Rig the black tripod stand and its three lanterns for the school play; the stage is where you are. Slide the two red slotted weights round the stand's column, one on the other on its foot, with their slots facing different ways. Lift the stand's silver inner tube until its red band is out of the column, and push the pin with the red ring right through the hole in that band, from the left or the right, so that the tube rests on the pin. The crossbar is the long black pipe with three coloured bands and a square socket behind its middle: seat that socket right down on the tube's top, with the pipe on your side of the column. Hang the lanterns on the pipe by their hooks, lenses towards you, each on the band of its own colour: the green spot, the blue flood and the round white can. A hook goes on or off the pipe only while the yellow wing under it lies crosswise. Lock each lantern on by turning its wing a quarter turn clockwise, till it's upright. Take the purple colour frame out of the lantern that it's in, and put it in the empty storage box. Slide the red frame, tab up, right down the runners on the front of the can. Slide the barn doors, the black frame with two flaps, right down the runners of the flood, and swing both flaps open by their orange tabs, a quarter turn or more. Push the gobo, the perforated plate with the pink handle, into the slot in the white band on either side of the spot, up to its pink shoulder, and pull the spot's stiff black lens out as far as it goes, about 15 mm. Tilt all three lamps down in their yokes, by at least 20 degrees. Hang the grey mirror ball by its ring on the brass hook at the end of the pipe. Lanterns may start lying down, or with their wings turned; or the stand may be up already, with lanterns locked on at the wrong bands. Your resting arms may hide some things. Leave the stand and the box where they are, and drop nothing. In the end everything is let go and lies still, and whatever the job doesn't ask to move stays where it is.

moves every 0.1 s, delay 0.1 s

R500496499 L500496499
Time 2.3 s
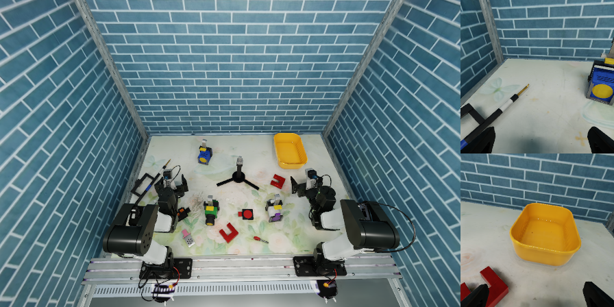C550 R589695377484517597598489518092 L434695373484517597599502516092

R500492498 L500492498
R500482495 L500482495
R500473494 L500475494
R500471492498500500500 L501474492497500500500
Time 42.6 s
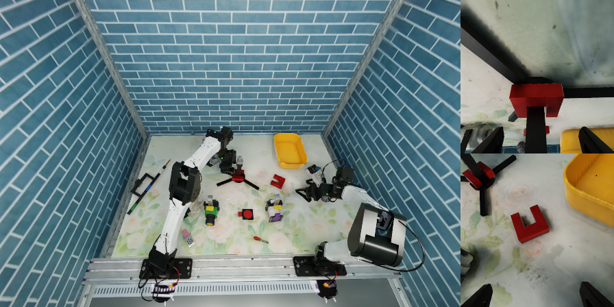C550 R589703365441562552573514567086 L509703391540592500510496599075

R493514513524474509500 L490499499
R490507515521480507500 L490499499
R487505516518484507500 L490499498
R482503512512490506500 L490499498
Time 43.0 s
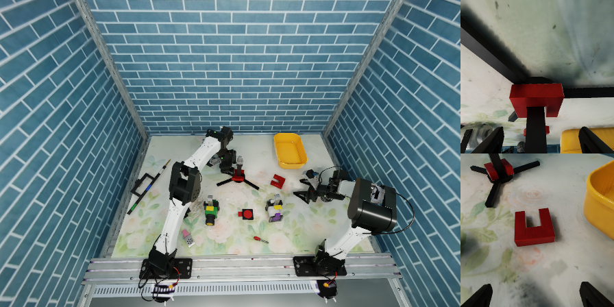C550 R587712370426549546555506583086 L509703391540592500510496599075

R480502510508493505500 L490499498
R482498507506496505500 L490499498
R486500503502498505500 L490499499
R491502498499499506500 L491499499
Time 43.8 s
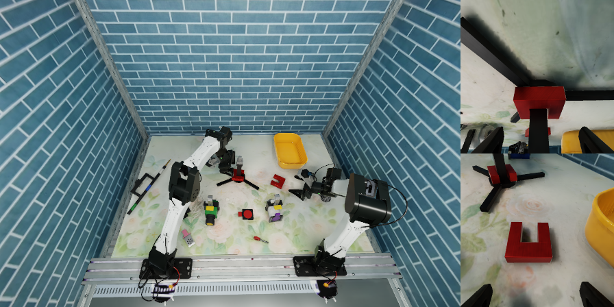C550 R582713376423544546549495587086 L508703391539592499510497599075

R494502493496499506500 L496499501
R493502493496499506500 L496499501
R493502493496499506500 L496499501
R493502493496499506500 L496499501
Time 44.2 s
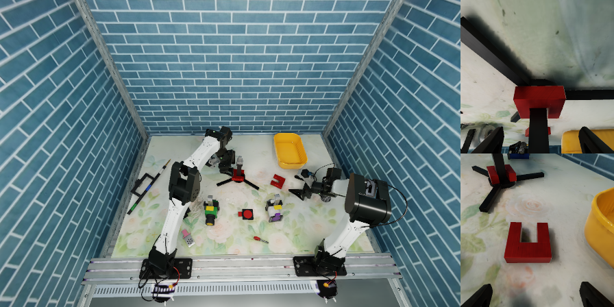C550 R582713376423544547549495587086 L508703391539592499510497599075

R493502492496499506500 L496499501
R493503492496499506500 L496500501
R493503492496499506500 L496500501
R493503492496498506500 L496500501
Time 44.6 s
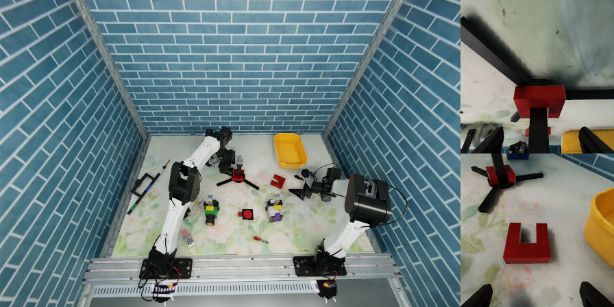C550 R582713376423543547550494587086 L508703391539592499510497599075

R493502492496498506500 L496500501
R493502491496498506500 L496500501
R493502492496498506500 L496500501
R493502492496498506500 L496500501
R493502491496498506500 L496500501
R493502492496498506500 L496500501
R493502492496498506500 L496500501
R493502492496498506500 L496500501
R493502492496498506500 L496500501
R493502492496498506500 L497500501
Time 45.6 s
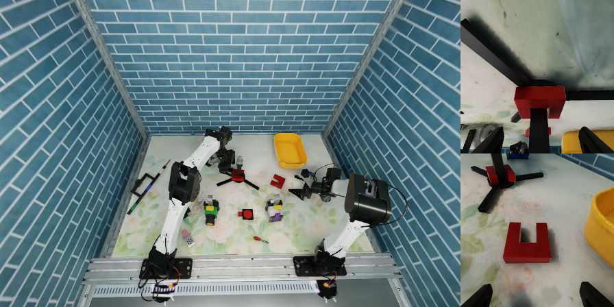C550 R582713376423543547550495587086 L507703391538592499511497599075

R494501492496499505500
R496500494497499504500
R497500496
R498500497
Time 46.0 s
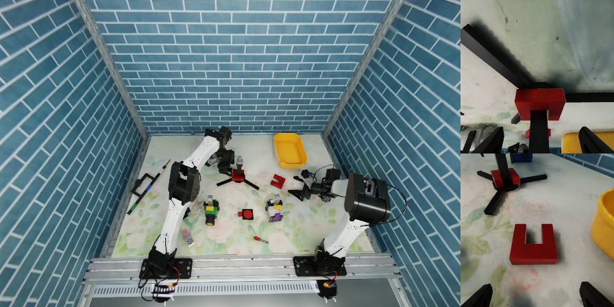C550 R581713375421541545549499587086 L506703391538593499510497599075

R499501498
R499501498
R499501498
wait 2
R496502500
R493503502
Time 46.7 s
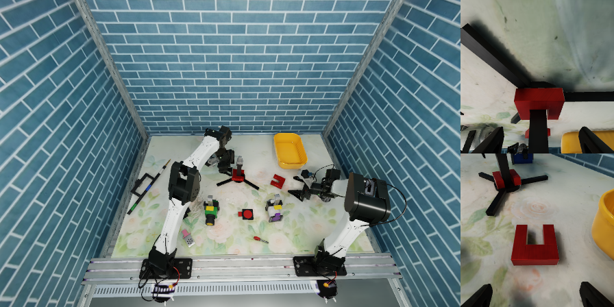C550 R581713374420541544548500587086 L506703391538593499510497599075

R489506505
R487507509
R488508511
R490507513501502498500
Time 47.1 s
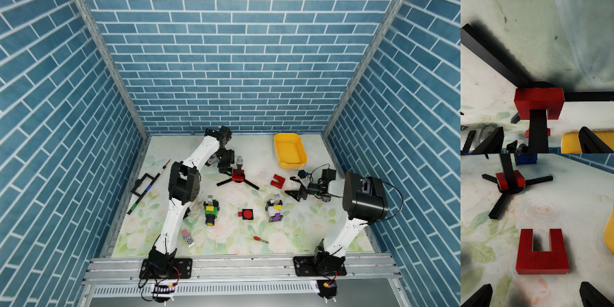C550 R576715375419540542547502588086 L506703391538593499510497599075

R495506512502503497500
R498505511502504497500
R501505509501504497500
R503504508501504497500
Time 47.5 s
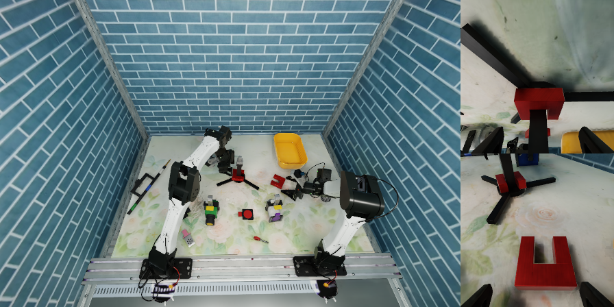C550 R572716376418539542546502589086 L506703391538593499510497599075

R505503507501503497500
R505503506501503496500
R505503505501502497500
R504503505501502497500
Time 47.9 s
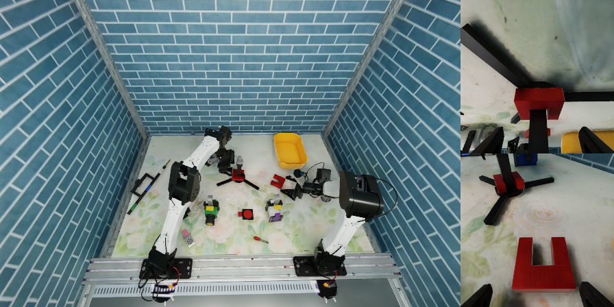C550 R572716377418539542547502588086 L506703391538593499510497599075

R504503505501502497500
R504502505501502497500
R504502505501502497500
R504502505501502497500
R504502505501502497500
R504502505501502497500
R504501505501502497500
R503501504501502497500
R503500503
R502499503
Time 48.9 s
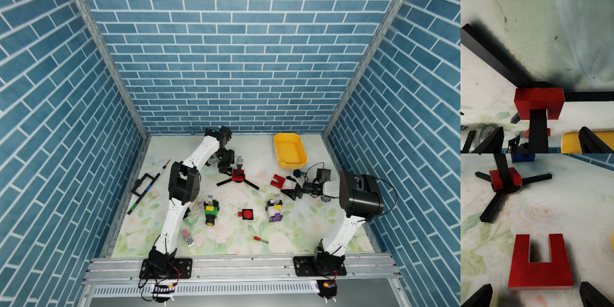C550 R573717377420541543548501588086 L506703391538593499510497599075

R501499502
R501498502
R501498502
R501498502
R501498502
R501498502
R501498502
R501498502
R500498502
R498499503
R496500504
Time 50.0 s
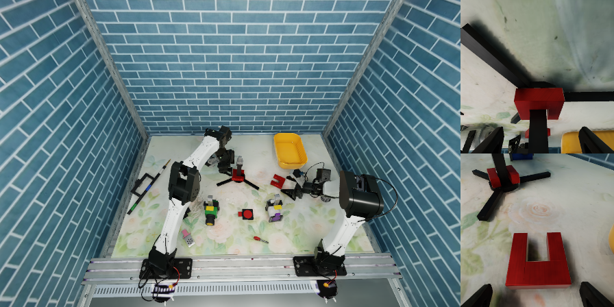C550 R573717378421542544549501587086 L506703391538593499510497599075

R494502504
R492503504
R493505504
R493506504
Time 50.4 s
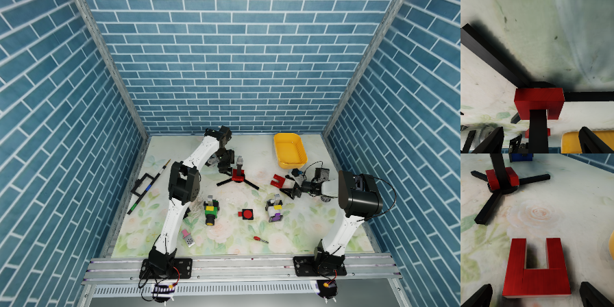C550 R572717379421542544549499587086 L506703391538593499510497599075

R496505502
R498504501
R499503500
R499503499
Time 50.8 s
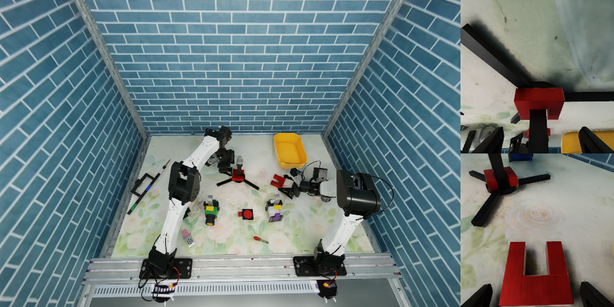C550 R571718380421542545549499587086 L506703391538593499510497599075

R499503499
R499503498
R499503498
R499503498
R499503498
R499503498
R499503498
R499503498
R499503498
R499503499
R499502499
R499502499
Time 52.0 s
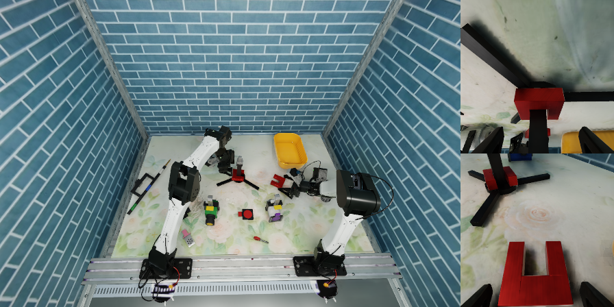C550 R571718380421542545549500587086 L506703391538593499510497599075

hold
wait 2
R500501499500500501460
R500501499500500501460
R500501499500500501460
